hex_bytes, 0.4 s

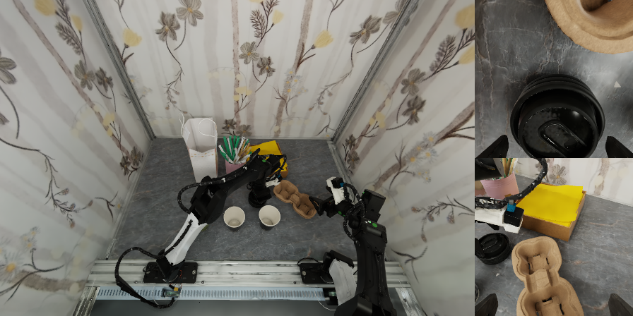R 342 693 380, -45 43 78, 87 1 49, 93. L 109 824 447, 7 100 2, 41 0 -91, 84. Camera 883, 1 78 63, 100 -1 0

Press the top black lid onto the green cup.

8008008008008008000007FD7FC80E8008008001D3
